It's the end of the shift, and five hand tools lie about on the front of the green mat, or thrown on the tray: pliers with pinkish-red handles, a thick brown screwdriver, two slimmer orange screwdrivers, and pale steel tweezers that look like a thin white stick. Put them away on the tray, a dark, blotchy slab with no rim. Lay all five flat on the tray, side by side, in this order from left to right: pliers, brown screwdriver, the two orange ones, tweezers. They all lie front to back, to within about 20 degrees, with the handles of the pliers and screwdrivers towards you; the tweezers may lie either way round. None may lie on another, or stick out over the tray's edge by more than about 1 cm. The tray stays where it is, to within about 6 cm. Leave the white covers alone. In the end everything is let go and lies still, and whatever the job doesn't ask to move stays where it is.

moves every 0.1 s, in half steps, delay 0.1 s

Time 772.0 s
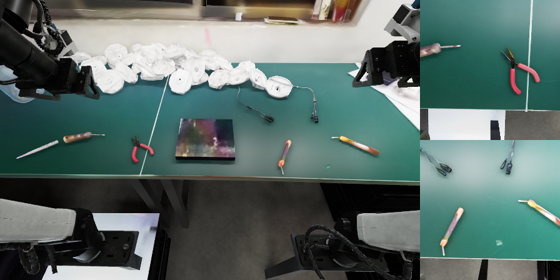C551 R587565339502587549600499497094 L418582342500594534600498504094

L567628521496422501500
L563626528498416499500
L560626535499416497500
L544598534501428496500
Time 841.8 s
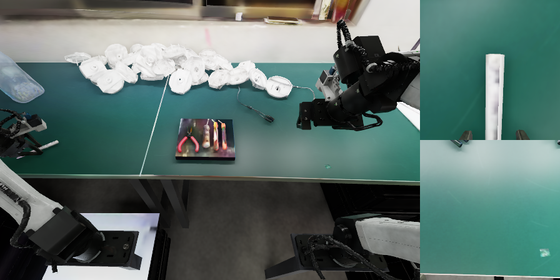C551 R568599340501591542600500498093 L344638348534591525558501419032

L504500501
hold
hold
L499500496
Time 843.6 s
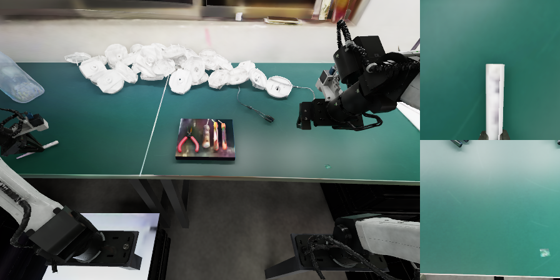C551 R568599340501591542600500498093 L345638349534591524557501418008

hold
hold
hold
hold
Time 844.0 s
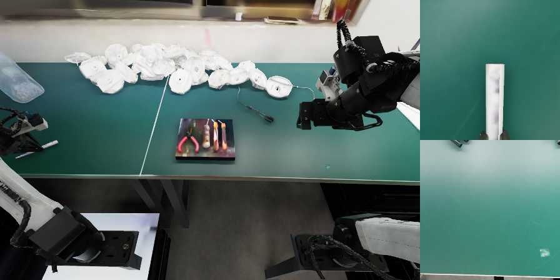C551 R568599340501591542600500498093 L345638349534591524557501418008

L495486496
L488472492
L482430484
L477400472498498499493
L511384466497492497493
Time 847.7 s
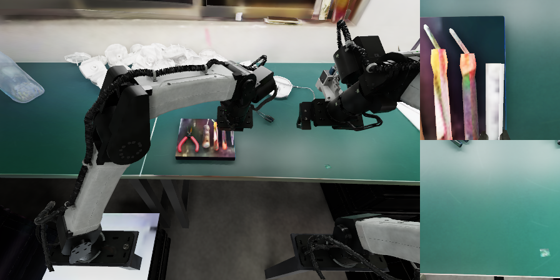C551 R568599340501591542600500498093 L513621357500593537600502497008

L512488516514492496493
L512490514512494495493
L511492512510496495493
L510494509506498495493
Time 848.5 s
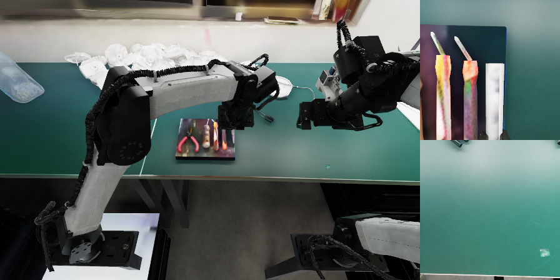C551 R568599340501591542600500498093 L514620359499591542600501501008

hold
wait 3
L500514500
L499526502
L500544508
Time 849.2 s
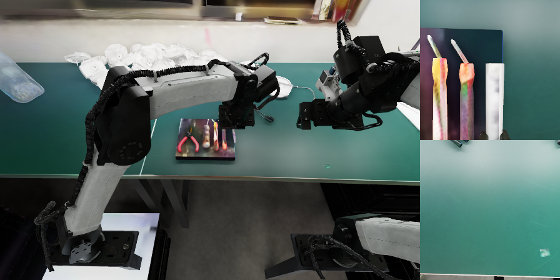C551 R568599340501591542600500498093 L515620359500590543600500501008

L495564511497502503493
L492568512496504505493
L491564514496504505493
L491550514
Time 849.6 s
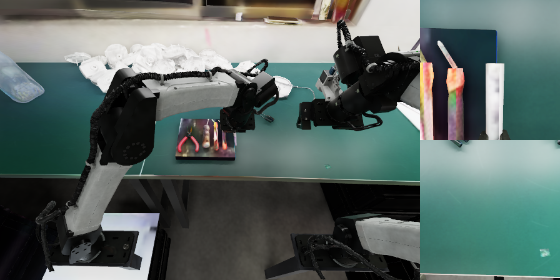C551 R568599340501591542600500498093 L516627360501590543600499500008

L490540514
L486534512
L483534507494500505493
L484532504494500505493
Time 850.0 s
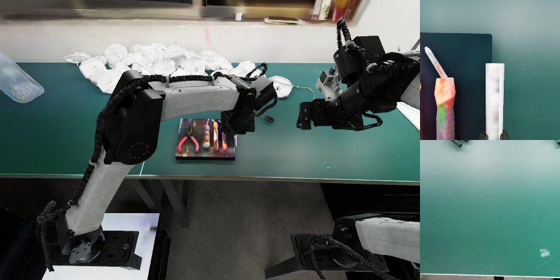C551 R568599340501591542600500498093 L517629362502590544600498499008

L483530501494502505493
L483526501494502505493
L484524499494502505493
L483520501494500505493
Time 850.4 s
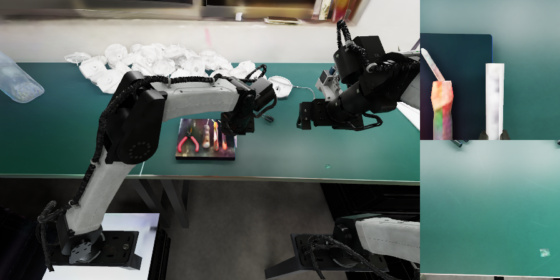C551 R568599340501591542600500498093 L517630362502590544600499499008

L484520499494500505493
L484520499494500505493
L489516496495502503493
L497510495
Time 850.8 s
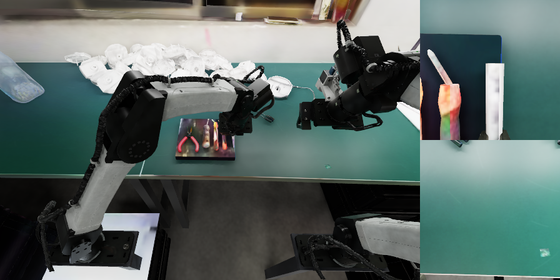C551 R568599340501591542600500498093 L515631363500590543600500500008

L503504497
L505498497
L504498499
hold
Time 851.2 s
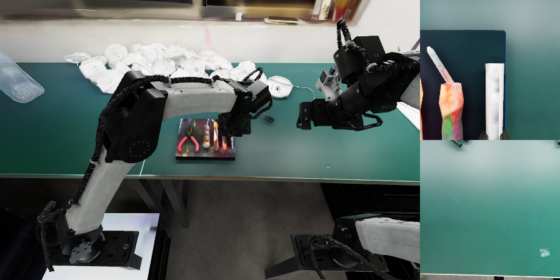C551 R568599340501591542600500498093 L514632363500591542600501499008

hold
hold
L502498501500500500514
L500498500500500500511
L500498500500500500508
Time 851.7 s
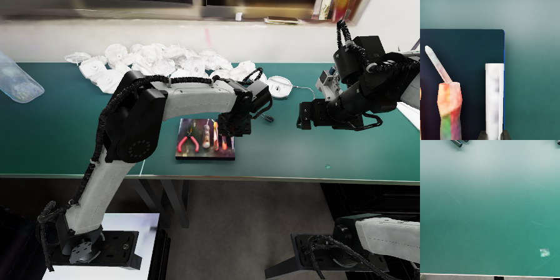C551 R568599340501591542600500498093 L515633362500591542600500498019

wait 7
L500486494
L500474487
L500428473
L496384457
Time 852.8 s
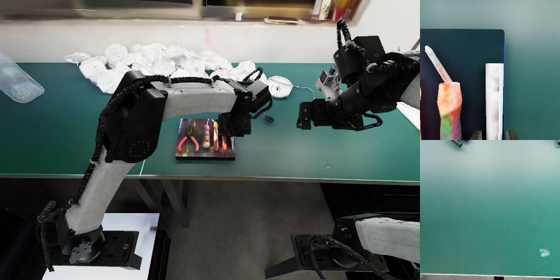C551 R568599340501591542600500498093 L514632362500591542600501498018

L478334441503498499515
L458298424505498497515
L419292423507496498539
L389302432509494499531
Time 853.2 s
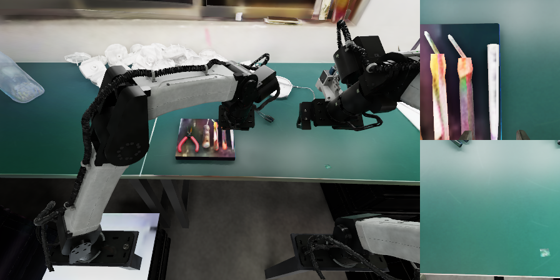C551 R568599340501591542600500498093 L513611355502591542600499496047

L375350443508494502539
L374398448506494508523
L394452463503494511520
L415478476503494511509
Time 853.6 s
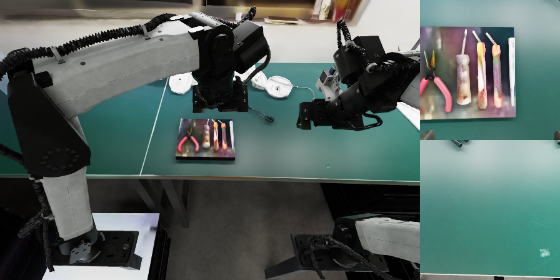C551 R568599340501591542600500498093 L499591347505589545600496497089

L441488486503496509505
L459484491505498506500
L470476495507498504500
L472472496508498502500
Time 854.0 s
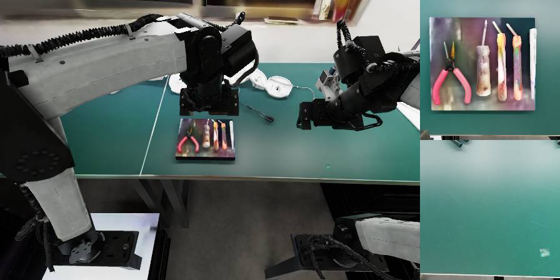C551 R568599340501591542600500498093 L495593346502590543600499498093

L474472496508498502500
L474470496508498502500
L476474497506498502500
L482486497
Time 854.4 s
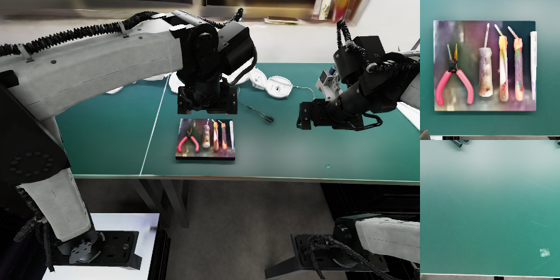C551 R568599340501591542600500498093 L494589346503589546600498498093

L488498498
L492508498
L496508499
L501506498
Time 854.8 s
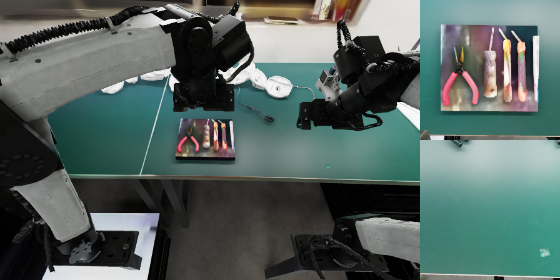C551 R568599340501591542600500498093 L492589346501588547600499499094

L502504501
L504502501
L504502501
L504502501
L504502501
L504502501
L504502501
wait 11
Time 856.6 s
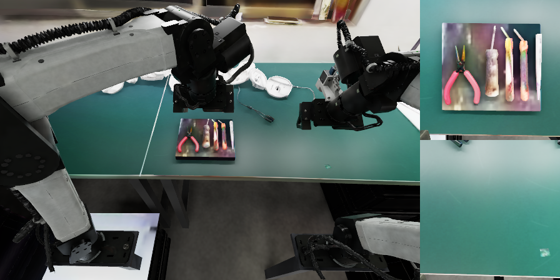C551 R568599340501591542600500498093 L492589346501589546600500499094

hold
hold
hold
hold
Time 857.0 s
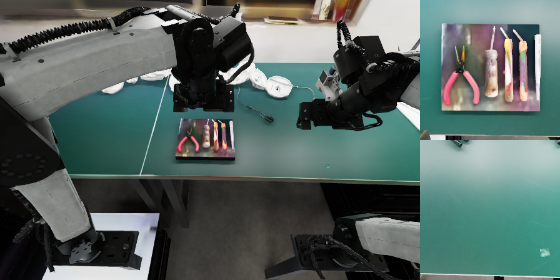C551 R568599340501591542600500498093 L492589346501588547600500499094

hold
hold
hold
hold
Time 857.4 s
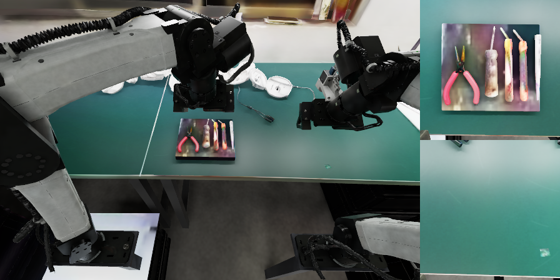C551 R568599340501591542600500498093 L492589346501588547600500499094

done
